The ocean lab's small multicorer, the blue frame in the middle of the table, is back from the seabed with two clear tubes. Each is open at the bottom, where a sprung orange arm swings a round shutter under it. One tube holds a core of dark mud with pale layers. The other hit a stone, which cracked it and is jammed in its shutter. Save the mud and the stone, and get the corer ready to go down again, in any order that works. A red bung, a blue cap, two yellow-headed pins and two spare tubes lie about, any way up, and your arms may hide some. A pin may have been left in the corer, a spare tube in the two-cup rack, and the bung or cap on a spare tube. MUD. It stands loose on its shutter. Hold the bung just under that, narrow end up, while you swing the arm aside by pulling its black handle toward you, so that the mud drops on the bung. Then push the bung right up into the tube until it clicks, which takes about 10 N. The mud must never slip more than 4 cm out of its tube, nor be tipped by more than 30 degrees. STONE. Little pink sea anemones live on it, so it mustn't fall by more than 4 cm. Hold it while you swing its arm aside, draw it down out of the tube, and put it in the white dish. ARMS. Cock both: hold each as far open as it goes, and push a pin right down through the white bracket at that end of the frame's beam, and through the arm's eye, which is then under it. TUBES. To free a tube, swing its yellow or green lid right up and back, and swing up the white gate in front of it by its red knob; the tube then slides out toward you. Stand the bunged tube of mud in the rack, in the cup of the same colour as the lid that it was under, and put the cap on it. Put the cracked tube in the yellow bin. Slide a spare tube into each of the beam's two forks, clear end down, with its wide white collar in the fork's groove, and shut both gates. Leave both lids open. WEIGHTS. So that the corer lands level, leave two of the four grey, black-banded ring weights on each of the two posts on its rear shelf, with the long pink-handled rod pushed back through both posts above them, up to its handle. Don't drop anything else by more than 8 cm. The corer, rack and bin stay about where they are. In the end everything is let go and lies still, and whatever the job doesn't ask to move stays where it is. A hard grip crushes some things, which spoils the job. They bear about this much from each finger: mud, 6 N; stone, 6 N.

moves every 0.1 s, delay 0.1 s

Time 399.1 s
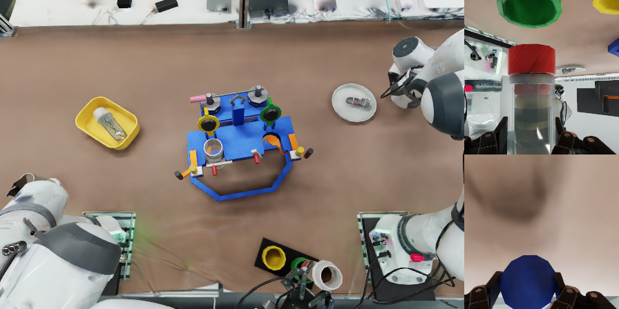C571 R698717385571571498502500600063e616592306 L560686229566522572426500568052e439595230

L504512493501507500490
L504511494501506500490
L504511494501506499490
L505510494502506499490
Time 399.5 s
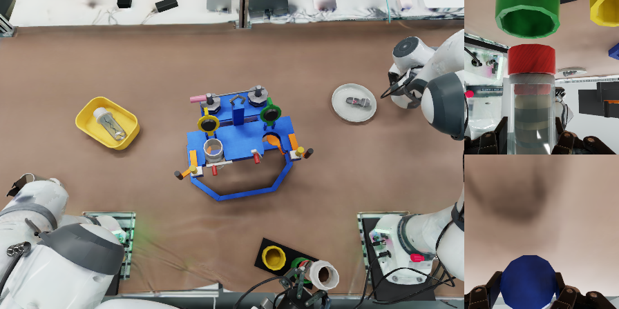C571 R698717385570571498502500600063e616592306 L559690229566523571427500568052e440596230

L505510494502506499490
L505508494502506499490
L506505494502506499490
L506501494502506499490
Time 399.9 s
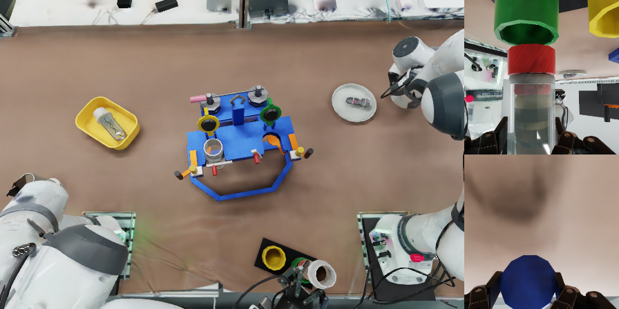C571 R698717385570571498502500600063e616592306 L559693229567523571427500569052e440597229

L507499494502505499490
L507498494502505499490
L507498494502505499490
L507498494502505499490
L507498494502505499490
L506499495501505499490
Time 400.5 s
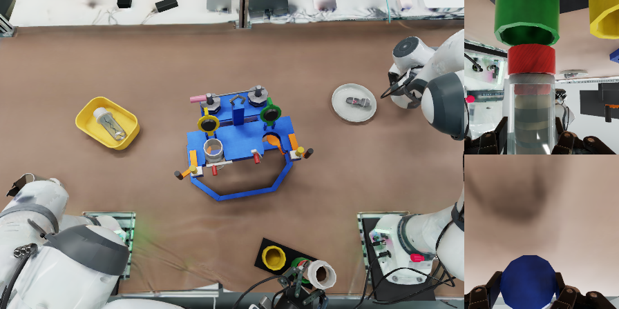C571 R698717385570571498502500600063e616592306 L560693229568522570428500570052e441597229

L504500496501504500490
L501501498
hold
hold
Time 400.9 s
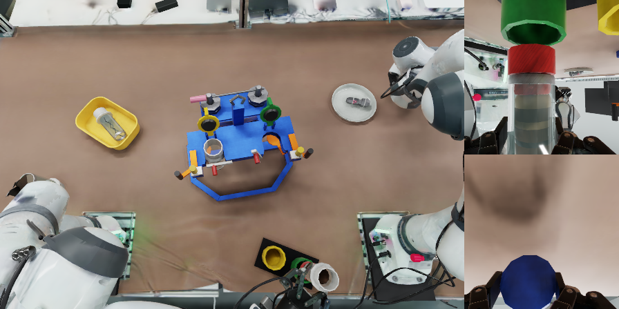C571 R698717385570571498502500600063e616592306 L561693227570521568430500572052e440597229

hold
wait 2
L499501501
hold
hold
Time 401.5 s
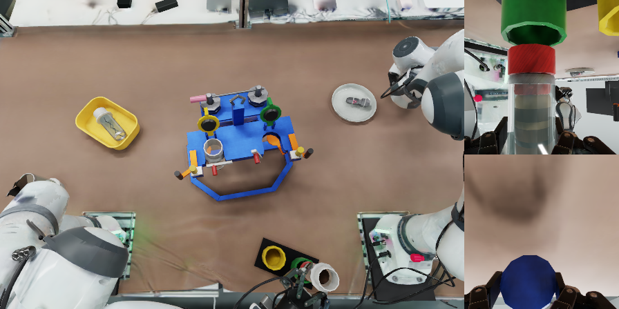C571 R698717385570571498502500600063e616592306 L561693228571521568431499572052e440597229

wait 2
L498502500
L497505500
L497505500
L497507499
L497508499
